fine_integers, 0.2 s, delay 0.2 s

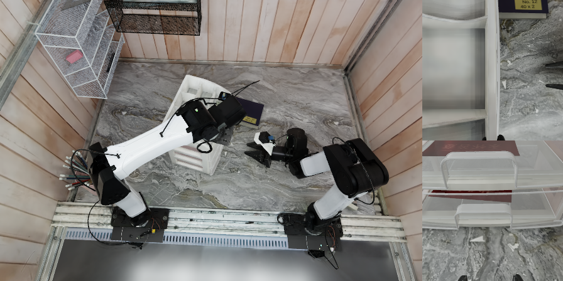R 262 -81 60, 27 91 -31, 96 -28 -1, 32. L 240 39 222, 46 -13 -88, -27 -96 0, 5. Camera -166 42 934, 47 2 -88, 4 -100 0
26176,-8149,6014,-16846,-12468,-12074,3177,24004,3906,22155,29523,-4117,7481,495

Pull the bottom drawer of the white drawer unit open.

26176,-8149,6014,-16846,-12468,-12074,3086,24670,3938,23105,29285,-4241,8227,0
